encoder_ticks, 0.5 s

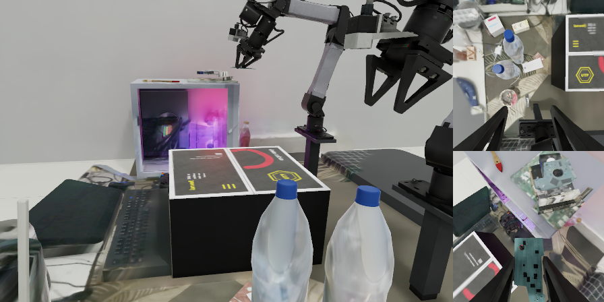R joints -5 72 81 -68 22 34, 285 -394 486, 43 -40 -81, -69 -72 -1, 44. L joints 20 61 70 -76 9 18, 213 363 447, 41 -1 -91, -1 -100 1, 69. Camera 543 806 507, -16 -94 -29, -99 16 1
1997,2872,2974,1269,2304,2430,44,2270,2737,2848,1179,2152,2256,69

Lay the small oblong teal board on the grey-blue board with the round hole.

1798,2989,3177,1259,2176,2215,0,2270,2737,2848,1179,2152,2256,69
